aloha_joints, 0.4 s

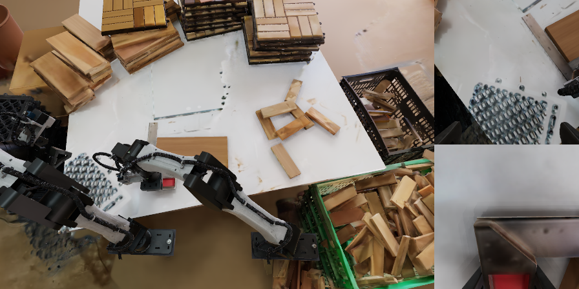R joints 65 144 123 -69 0 -30, 200 212 13, 0 1 -100, 100 9 0, 42. L joints 64 100 99 -90 36 91, 225 464 236, 52 -27 -81, -46 -89 1, 93. Camera -92 -32 871, 47 3 -88, 3 -100 -2
[1.111, 1.752, 1.730, -1.569, 0.629, 1.594, 0.99, 1.139, 2.510, 2.141, -1.196, -0.006, -0.516, 0.45]

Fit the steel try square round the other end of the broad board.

[1.111, 1.752, 1.730, -1.569, 0.629, 1.594, 1.00, 1.153, 2.539, 2.453, -1.497, -0.007, -0.488, 0.00]
